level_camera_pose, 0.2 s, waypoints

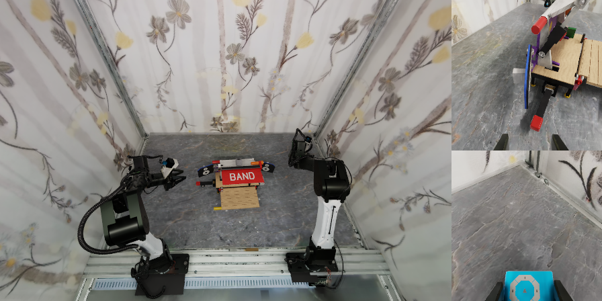R 456 843 681, 50 56 66, 81 -2 -59, 41. L -199 750 469, 82 38 42, 46 -1 -89, 35. Camera 893, 1 77 64, 100 -1 0
R614711420550556566581498441041 L450688367582538542546499411035

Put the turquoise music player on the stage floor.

R614708421550555567581499441036 L450688367582538542546499411036
